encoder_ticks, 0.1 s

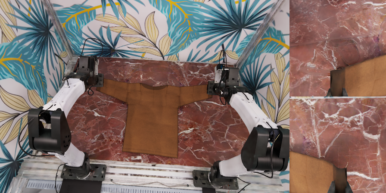R joints 0 86 64 -25 2 0, 421 -309 169, 67 -3 -74, -1 -100 2, 11. L joints -1 90 70 -30 -3 -1, 426 300 166, 62 3 -78, 1 -100 -3, 11. Camera -126 31 884, 54 1 -84, 5 -100 2
2052,3029,2780,1768,2067,2045,11,2032,3071,2839,1705,2017,2039,11

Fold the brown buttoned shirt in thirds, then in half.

2058,3123,2827,1805,2087,2043,0,2031,3157,2896,1720,2009,2045,0
